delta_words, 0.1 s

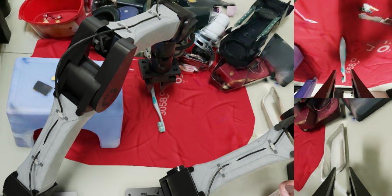R 518 657 352, -29 84 46, 96 27 12, 31. L 112 665 429, 3 99 -14, 98 0 21, 36. Camera 711, 11 85 51, 99 -13 0

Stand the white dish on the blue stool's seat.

R left 5 down 14 away 8 ccw 1 close 1 L down 12 near 4 tipaway 0 close 1
